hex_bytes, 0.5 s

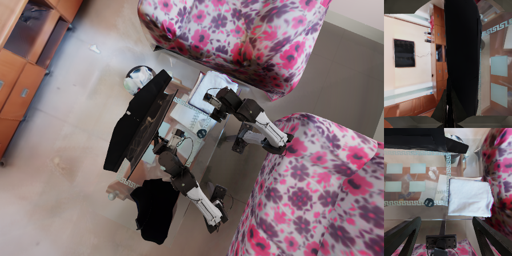R 114 855 173, -42 89 20, 43 0 90, 92. L -163 779 18, -55 45 70, 44 87 -21, 9. Camera 1174, 0 100 8, 100 0 0

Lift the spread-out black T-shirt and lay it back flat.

8008008008008008000008077F67FC800800800FFB
